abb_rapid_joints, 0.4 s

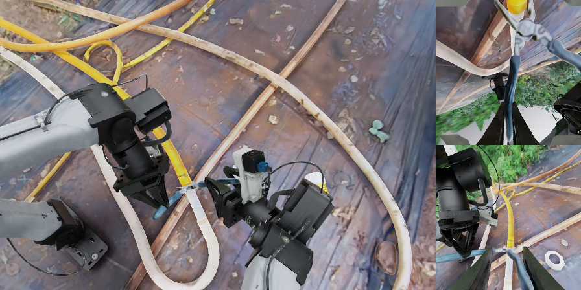R joints 4 89 57 -31 -67 -36, 306 -17 196, 11 93 -35, 89 -25 -39, 48. L joints -10 85 63 -77 48 -55, 194 37 175, -23 -71 -66, 80 -52 29, 13. Camera 200 -104 753, 26 22 -94, 65 -76 0
T_ROB_R: MoveAbsJ [4.0,89.1,56.7,-30.6,-67.1,-36.4], vmax, fine, tool0;
T_ROB_R: g_MoveTo 48.5;
T_ROB_L: MoveAbsJ [-9.6,84.9,62.5,-76.7,47.9,-54.6], vmax, fine, tool0;
T_ROB_L: g_MoveTo 12.8;

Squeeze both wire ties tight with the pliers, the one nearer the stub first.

T_ROB_R: MoveAbsJ [4.3,91.4,56.4,-26.8,-67.8,-34.3], vmax, fine, tool0;
T_ROB_R: g_MoveTo 47.6;
T_ROB_L: MoveAbsJ [-7.8,84.2,62.9,-78.0,47.7,-51.9], vmax, fine, tool0;
T_ROB_L: g_MoveTo 0.0;
